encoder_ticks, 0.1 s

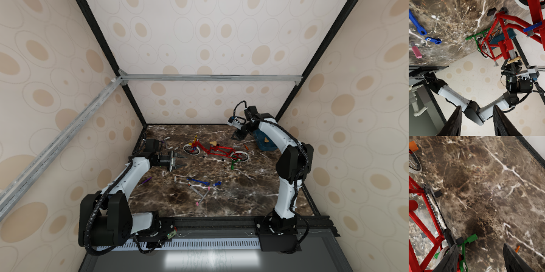R joints 12 120 112 -59 -20 -37, 473 -148 171, 28 41 -87, 80 -59 -2, 54. L joints 0 78 50 -38 63 -86, 275 157 192, 19 -89 -41, 89 -2 45, 36. Camera -55 63 793, 65 -1 -76, -1 -100 1
2186,3416,3322,1378,1822,1621,54,2052,2940,2619,1620,2770,1065,36

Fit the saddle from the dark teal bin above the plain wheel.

2146,3404,3277,1451,1864,1683,55,2052,2940,2619,1620,2770,1065,37
